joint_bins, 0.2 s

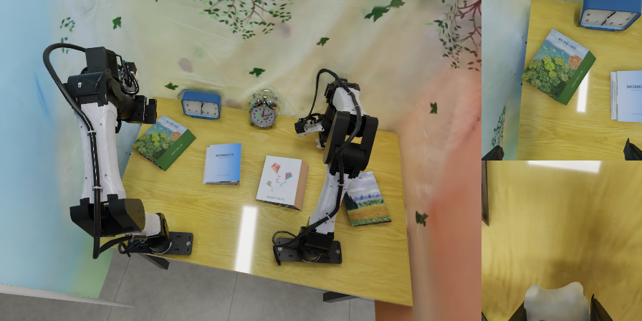R joints -10 121 95 -67 1 -101, 381 -299 54, -6 0 -100, 100 3 -6, 45. L joints 12 78 98 -85 6 11, 274 276 310, 45 1 -89, 1 -100 0, 92. Camera -199 -29 952, 48 2 -88, 5 -100 0

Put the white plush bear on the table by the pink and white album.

128 127 128 128 128 128 115 128 128 128 128 128 128 255
